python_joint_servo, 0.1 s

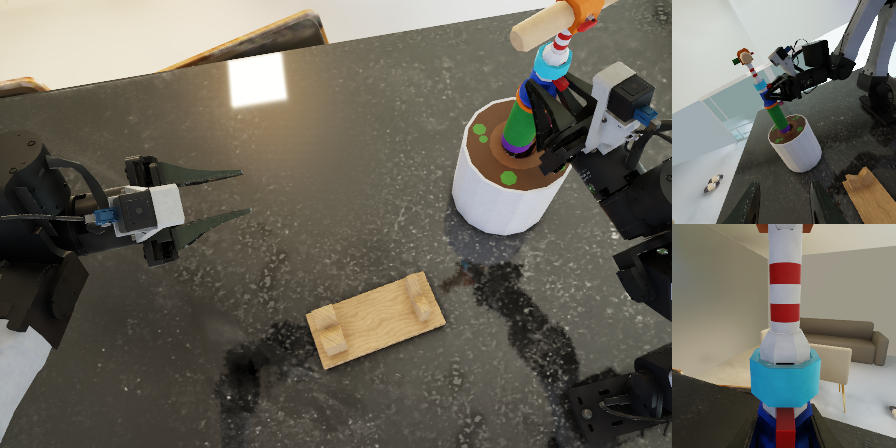R joints 9 61 19 53 -7 1, 342 -270 293, 94 28 20, 28 -96 2, 30. L joints -19 78 65 -4 71 43, 272 87 350, -1 -99 -10, -90 5 -44, 35. Camera 5 8 844, 39 -2 -92, -24 -97 -8
right.servo_j([0.160, 1.064, 0.336, 0.933, -0.125, 0.013])
right.gripper.move(0.030)
left.servo_j([-0.332, 1.369, 1.126, -0.067, 1.234, 0.750])
left.gripper.move(0.035)

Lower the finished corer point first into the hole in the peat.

right.servo_j([0.157, 1.047, 0.350, 0.926, -0.127, 0.016])
right.gripper.move(0.027)
left.gripper.move(0.036)
